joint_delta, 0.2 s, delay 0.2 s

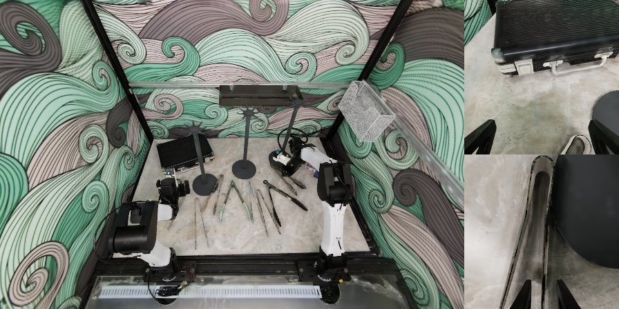R joints 5 130 100 -51 -8 -38, 467 -237 20, 15 15 -98, 69 -72 -1, 25. L joints 3 90 23 35 -7 -4, 377 343 64, 85 16 -51, 18 -98 -1, 94. Camera -130 60 887, 65 0 -76, 0 -100 0

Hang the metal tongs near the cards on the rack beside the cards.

R500500500502500502475
